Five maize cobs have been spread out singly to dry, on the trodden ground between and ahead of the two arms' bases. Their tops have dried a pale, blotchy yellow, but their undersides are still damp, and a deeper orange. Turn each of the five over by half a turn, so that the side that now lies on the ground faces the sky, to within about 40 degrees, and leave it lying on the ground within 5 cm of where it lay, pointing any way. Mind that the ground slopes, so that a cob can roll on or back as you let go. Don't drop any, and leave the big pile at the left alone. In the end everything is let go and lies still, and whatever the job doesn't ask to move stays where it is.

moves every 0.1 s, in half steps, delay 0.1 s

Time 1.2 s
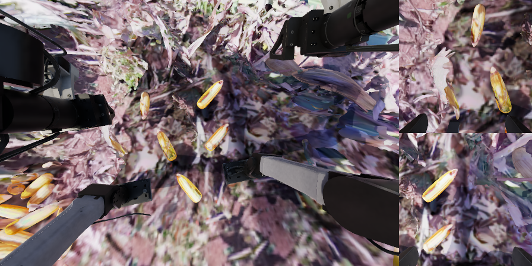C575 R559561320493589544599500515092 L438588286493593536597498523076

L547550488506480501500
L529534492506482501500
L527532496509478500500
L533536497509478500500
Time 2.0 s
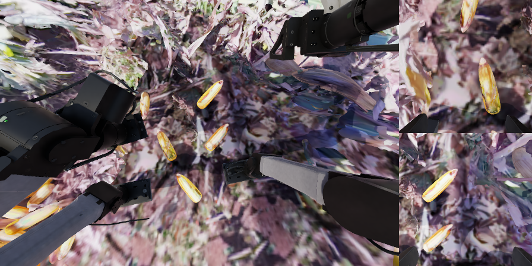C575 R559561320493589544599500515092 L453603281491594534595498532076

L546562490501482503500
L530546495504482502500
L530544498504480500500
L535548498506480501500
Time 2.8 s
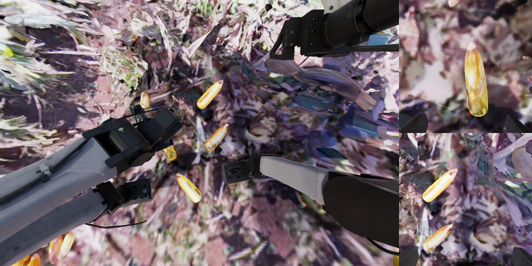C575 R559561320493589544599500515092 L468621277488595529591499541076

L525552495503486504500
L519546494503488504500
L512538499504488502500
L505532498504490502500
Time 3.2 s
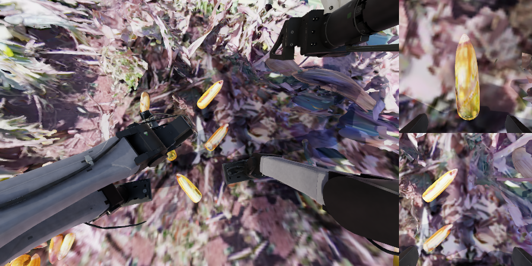C575 R559561320493589544599500515092 L473628276487595528589498545076

L499530497503492504500
L498526495502494505500
L497524494502496505500
L497522494501496507500
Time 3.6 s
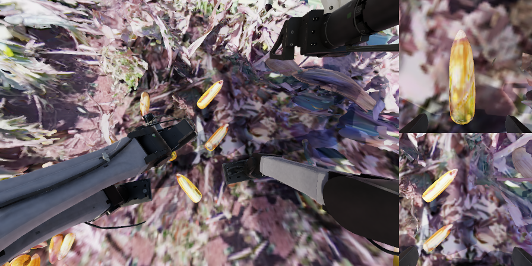C575 R559561320493589544599500515092 L475632276488595529588497547076

L494522495501496507500
L494522495501496507500
L491516495501498507500
L488512494501498507500
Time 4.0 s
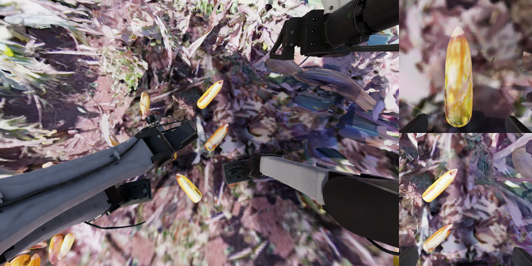C575 R559561320493589544599500515092 L476634276488595528587497549076

L486508493500500509500
L486508493500500509500
L486506493500500509500
L484506492500500509500
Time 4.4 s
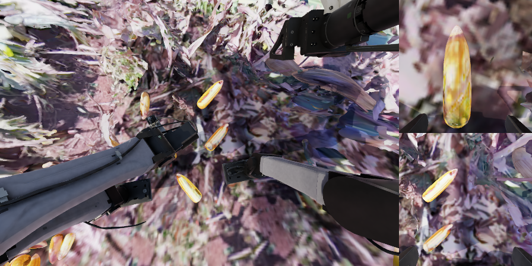C575 R559561320493589544599500515092 L476635276488595529587496549076

L485506494500500509500
L486504497499498506500
L490500497
L492498498
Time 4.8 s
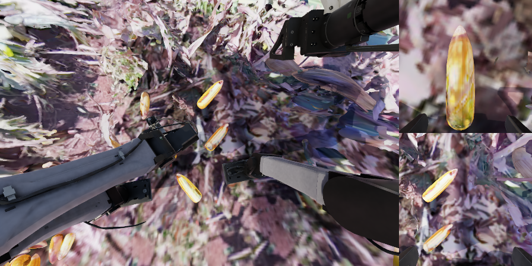C575 R559561320493589544599500515092 L475636276486595529587498549076

L493500496
L493500496
L493500496
L495500497
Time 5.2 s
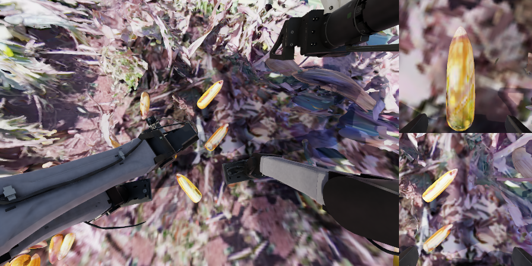C575 R559561320493589544599500515092 L475636276485595529587498549076

L495500497
hold
hold
hold
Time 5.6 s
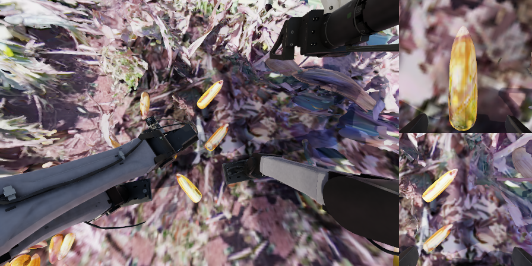C575 R559561320493589544599500515092 L474636275485595528587500549076

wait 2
L494526508
L486554518
L484570526
L496578538503506495500
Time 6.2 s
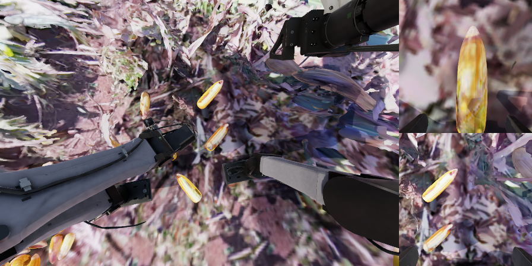C575 R559561320493589544599500515092 L468642274479595524586506551076

L508576549506508488500
L517568550509508487500
L521560547510508485500
L522542536509508487500
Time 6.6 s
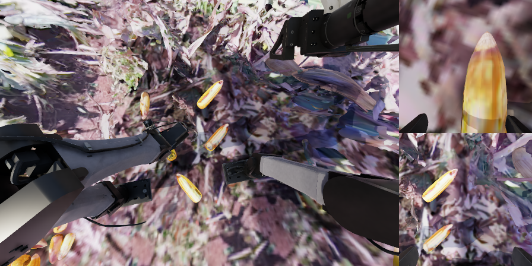C575 R559561320493589544599500515092 L466652278479595524586506551076

L523530530506508488500
L524516524506506489488
L525508522506506489488
L523504517506504489494
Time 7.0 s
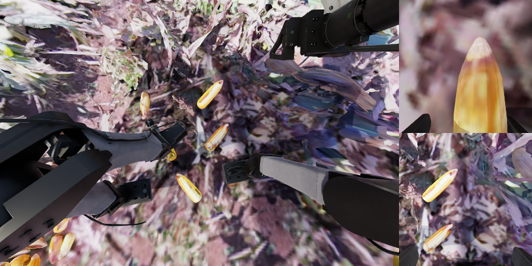C575 R559561320493589544599500515092 L466657280481595526587504550067

L518504514503504490500
L519504512502504492500
L517504511502504492500
L518504509502504492491
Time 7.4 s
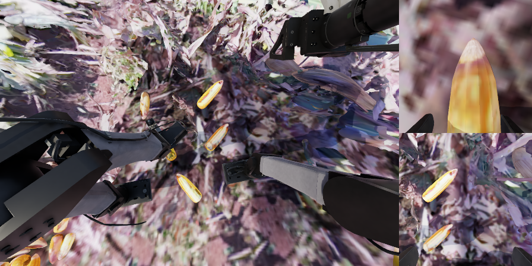C575 R559561320493589544599500515092 L467657281483595527587502549064

L514504507501502494491
L509502505502500496495
L504500502
hold
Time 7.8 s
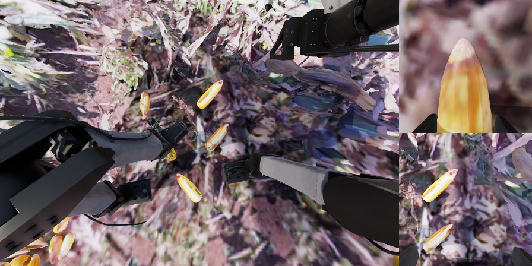C575 R559561320493589544599500515092 L468657282485595528588500548056

hold
L500500500500500500478
L500500500500500500478
L500500500500500500488
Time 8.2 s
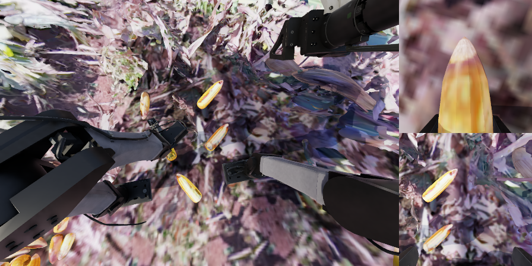C575 R559561320493589544599500515092 L468657282485595528588500548046

L500500500500500500489
L500500500500500500489
R480506499504506513483 L501478503
R459512497508514527483 L501458503
R442518494512520542491 L504432509502498492490
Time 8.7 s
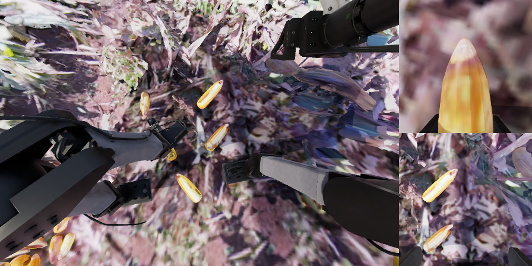C575 R559563320493590544599502513080 L468657282485595527588500548046

R429512497517522550500 L509410518505498482490
R427510502519522555500 L515406528507496470490
R427512507517522558500 L515416528507496461490
R427514507513520561500 L516428526504498457490
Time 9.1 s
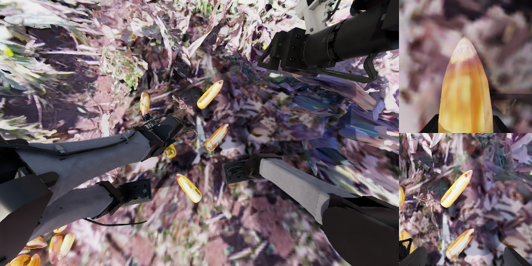C575 R550570317479584549597524501076 L469645285496595530585487552046

R427512509511518560500 L519432528506500454490
R426510508509516561500 L524438528505502451490
R427510507508514563500 L526440532506502449490
R427512505505512564500 L532444537509504448490
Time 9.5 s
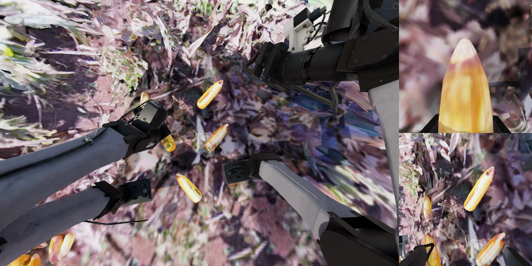C575 R541576316463576553588548492076 L469638290515594532577468556046

R426510504503510563500 L539440545513504446490
R426508504501508564500 L548434559519504442490
R426506504501506564500 L551426567524502438490
R427506502496504563500 L553422575526502437490
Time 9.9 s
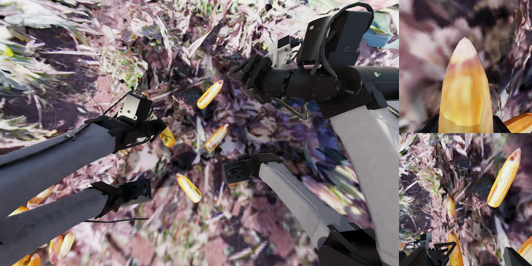C575 R532584314448567554571569484076 L471634295533589532566453560046

R425506501496500563500 L554422578526502437490
R427504502493496562500 L554424578526502437490
R428502500493494562500 L553426580524500436490
R428500500489490560500 L552420581525500434490
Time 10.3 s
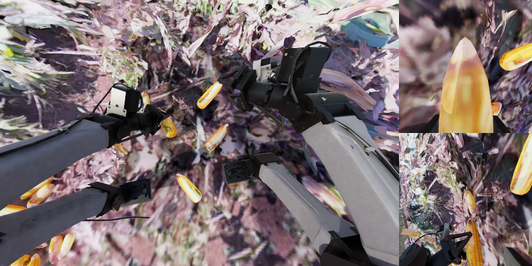C575 R522591313433555550550583475076 L474629303552576538550436559046

R427502498487486559500 L551414583528500433490
R427504498484484557500 L550408585528500433490
R426504495482482556500 L549404584530500434490
R445486498491484543500 L540412566529502450490
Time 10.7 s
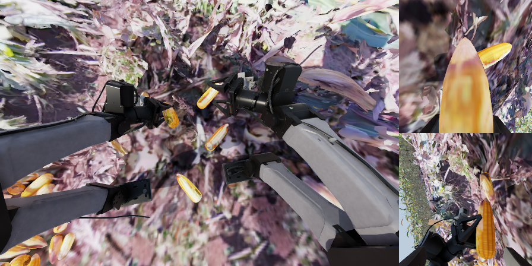C575 R514597312421544543532589467076 L478626311565562543531426560046

R448480500492482537500 L538406561530502452490
R453476500496482534500 L534406556530502455490
R451492495490480531500 L530412554528502456490
R464494490491484525500 L524422544526504464490
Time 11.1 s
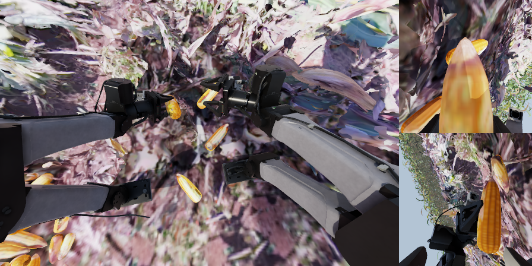C575 R507599313413534535519590460076 L481622317574547548514419558046

R468486492495484522500 L521422538526504468490
R470482493499484520500 L520420535526506471490
R469488490495484518500 L519424533526506473490
R472492490493484517500 L517426532525506475490
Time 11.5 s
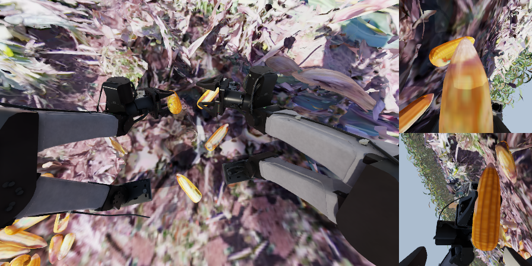C575 R504600313409529530514589456076 L482619321577538551504417556046

R473492491494484515500 L517426532525506475490
R474494489494484515500 L517426532526504475490
R476492490495486513500 L516426531527504478490
R481488490498488512500 L514428525527506483490
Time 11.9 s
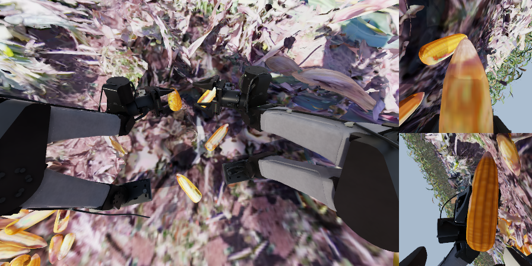C575 R500601313406525524511587452076 L483617323579531553495417556046

R485488490500490509500 L514432521526506484490
R489490490501490507500 L513436518524508488490
R490492488502492505500 L511442517523508490490
R492494489500492504500 L510444516523508491490
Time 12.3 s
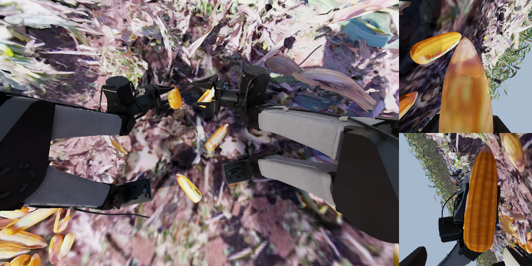C575 R500600313406523523509587452076 L484615324580528553493417555046

R492494489500492504500 L510444516523506491490
R494496490501494503500 L510448516522506493490
R495498493 L507458513519504494490
R497498496 L503470506513502496490
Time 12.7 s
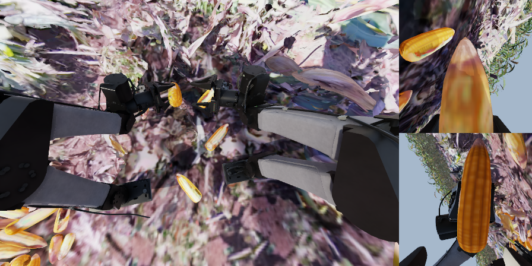C575 R498599312405521521509587452076 L485610325582522553492414550046

L500484504508500497490
L499494502
hold
hold
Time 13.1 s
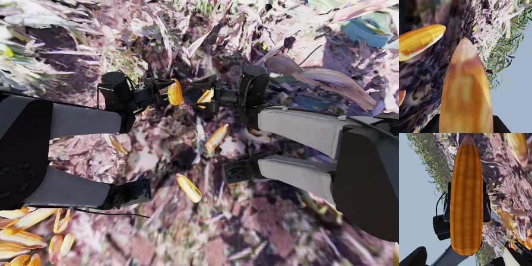C575 R498599312404521520509588453076 L485608326583519553491412546046

hold
hold
R472508506497500501500
R443512511496500500500
R428514517
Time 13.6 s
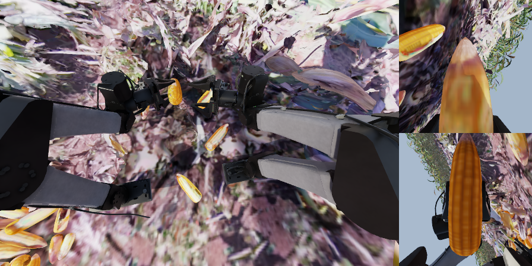C575 R496600311404521518510587451076 L485608326583519553491412546046

R433502533503508499500
R445484548510514503500
R451482546510512503500 L506502497
R463486537508510502500 L513502493
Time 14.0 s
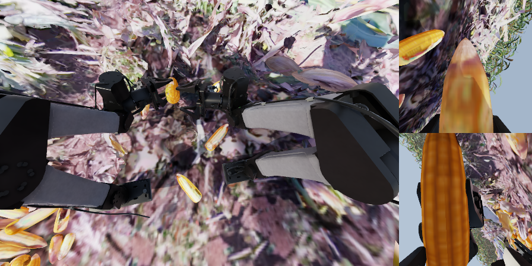C575 R486604310404523515512585449076 L483608327581519555490412546046

R474490532504510500500 L511500492
R487490529504510500479 L504500497
R491488529504510500479
R494494524503510499489
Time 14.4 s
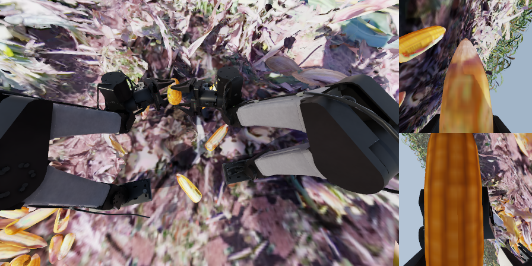C575 R482602312403520516510587451056 L485608326582520554491412547046

R497502519499508497500
R498502517499508497500
R498502517499508497500
R498502517499506497479
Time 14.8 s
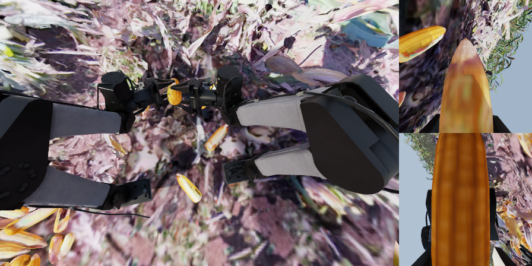C575 R482602313404521517510587451055 L485608326582520554491412547046

R499500515499506497479
R500504509499504497485
R503504508499504497486
R503504508499504497486
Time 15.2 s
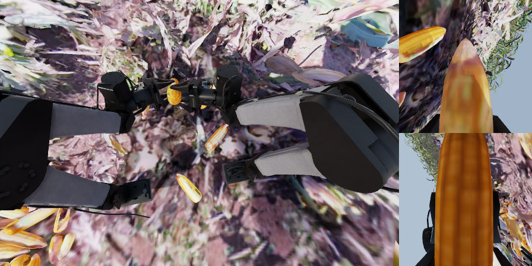C575 R482602313404521517510587451050 L485608326582520554490412547046

R503504508 L501500498502500501534
R503504508 L501500498502502501534
R501498503 L501500498501500503522
R496478498508496506490 L499504497
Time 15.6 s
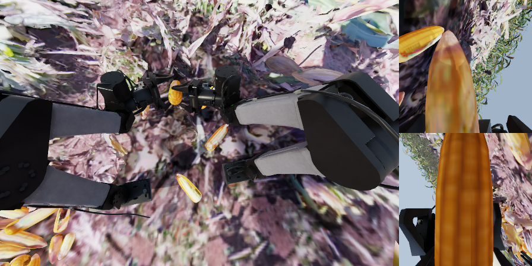C575 R483606315406526521512584447050 L485607326582519554490412546079

R496472498510494507490 L498506499
R495472497510494507490 L498506499
R512474481510494507490 L482502491497500501495
R527474467511492506490 L465500481497500501495
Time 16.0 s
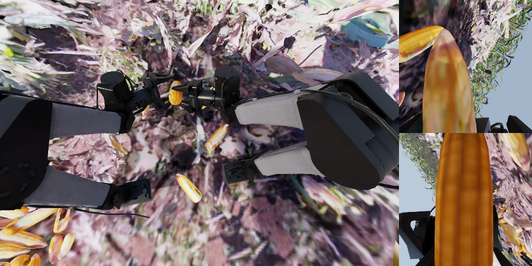C575 R483606315406526521512584447050 L485607326582519553491411545077

R528484447517486493490 L449504476496502507500
R525504434520480479490 L441514471495504513500
R511530427522474466490 L447524472493508521500
R507552422520472458490 L457534471491512527500
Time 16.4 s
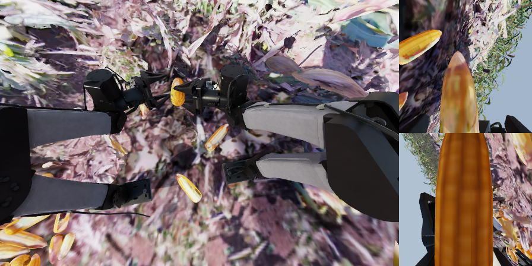C575 R486601310406527520517589458050 L477604325581520554495409541075

R500562423518472453490 L459538474490514531500
R499560434522474450490 L460534481492516532500
R497550444527476453490 L454536485495516536500
R496546451531476453490 L453540482494516537500
